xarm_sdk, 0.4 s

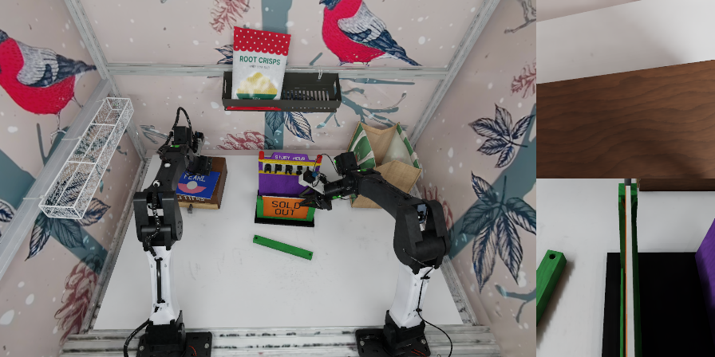R 412 -77 138, 7 82 -57, 100 -9 -1, 31. L 591 301 107, 52 -11 -84, -21 -98 -1, 80. Camera -128 72 919, 63 -3 -78, -2 -100 2
right.set_servo_cartesian([411.7, -77.2, 138.2, -179.4, -55.4, 84.1])
right.set_gripper_position(283)
left.set_servo_cartesian([591.3, 300.6, 106.9, -179.3, -32.3, -12.8])
left.set_gripper_position(728)

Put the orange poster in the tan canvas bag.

right.set_gripper_position(0)
left.set_servo_cartesian([586.5, 301.4, 109.2, -179.2, -32.7, -12.9])
left.set_gripper_position(731)
